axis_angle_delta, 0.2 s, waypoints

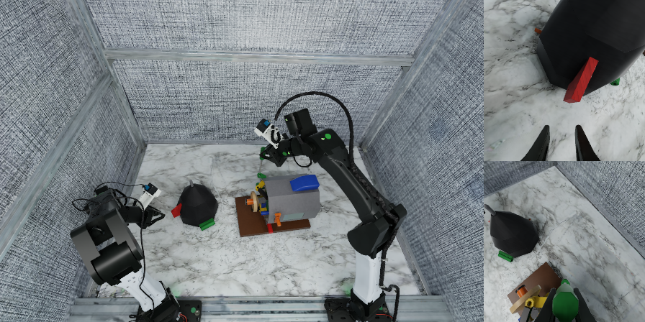R 432 -2 293, 41 58 -70, 82 -58 0, 17. L 309 381 82, 37 -58 -72, -62 -74 28, 26. Camera -92 98 900, 63 -3 -78, -1 -100 3

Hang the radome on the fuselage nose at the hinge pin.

right position: 0.0 0.1 -0.1; rotation: 0.65 -0.08 0.75 0.2; gripper: 0.5
left position: -0.4 1.9 0.6; rotation: -0.19 0.56 0.81 38.8; gripper: 3.1
